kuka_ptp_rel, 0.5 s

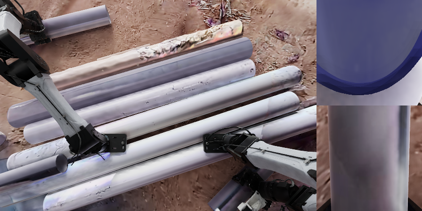R joints -141 94 28 -28 22 88, -175 -313 42, -19 33 -92, 75 66 8, 85. L joints 34 159 135 -38 9 -74, 533 582 37, 47 13 -87, 84 23 49, 85. Camera 44 19 707, 17 1 -99, 0 -100 -1

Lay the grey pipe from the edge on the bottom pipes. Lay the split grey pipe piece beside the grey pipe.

R: PTP_REL {A1 0.71, A2 -12.30, A3 8.94, A4 -19.49, A5 -0.09, A6 -1.06}
R: GRIP(65.6)
L: PTP_REL {A1 1.00, A2 -12.84, A3 -14.84, A4 1.99, A5 0.19, A6 1.05}
L: GRIP(70.6)
